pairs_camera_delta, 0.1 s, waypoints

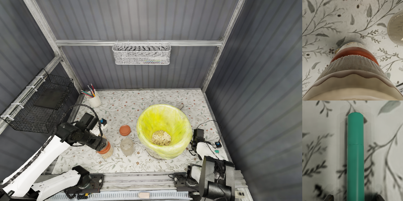R 358 347 845, 56 47 68, 16 75 -65, 43. L -296 233 723, 11 44 89, 89 35 -29, 84. Camera 883, 0 -65 -76

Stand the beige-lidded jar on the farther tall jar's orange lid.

R: position x=+0 y=+0 z=+0 rotation rx=+0.4 ry=+0.4 rz=+0.3 grip=-1 | L: position x=+0 y=+8 z=+10 rotation rx=-0.1 ry=-0.1 rz=-0.5 grip=-17
